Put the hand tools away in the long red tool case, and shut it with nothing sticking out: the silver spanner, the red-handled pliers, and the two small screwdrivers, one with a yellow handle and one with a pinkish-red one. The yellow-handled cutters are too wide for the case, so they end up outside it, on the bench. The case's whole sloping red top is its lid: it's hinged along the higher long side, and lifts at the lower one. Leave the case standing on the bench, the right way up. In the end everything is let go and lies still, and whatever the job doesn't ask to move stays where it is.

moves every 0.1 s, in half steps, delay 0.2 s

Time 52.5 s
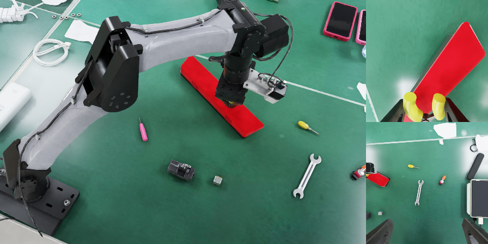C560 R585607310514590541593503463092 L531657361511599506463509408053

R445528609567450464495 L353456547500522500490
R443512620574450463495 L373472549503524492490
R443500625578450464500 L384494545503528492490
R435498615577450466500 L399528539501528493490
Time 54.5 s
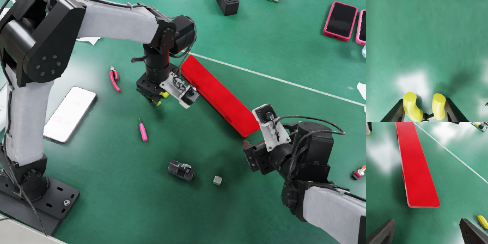C560 R547659336483558580590475537086 L484672370500600498446498416053

R498496501 L498498505
L498498505
L498498505
L498498505
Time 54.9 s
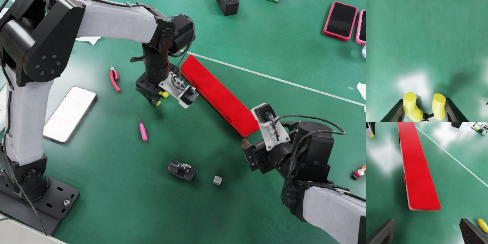C560 R546659337482557580589475538086 L484672370501600497445498417053

L498498505
L500498504
L500498504
L500498504
L500498504
L500498504
L501498502
R498506505 L502498504
R495512513 L499498503
R492522523 L501498502
R492532533
R496530538
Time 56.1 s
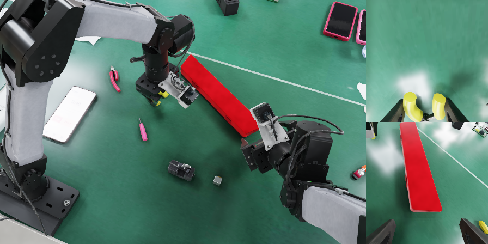C560 R545660337480557580588475539086 L484672371501600498445499416053

R503514544504508500500 L503498490
R508498546509510501500 L504498490
R511496543509510501500 L504498490
R512496534506510500500 L504498490
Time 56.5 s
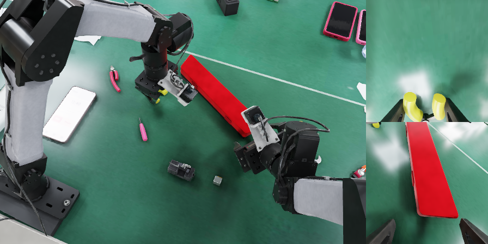C560 R542665339479559578588476542086 L484672372501600500446500416053

R511496526504508500500 L501498491
R511496521504508498500 L500498494
R513498521502508499500 L500498494
R512498519502508499500 L500498494
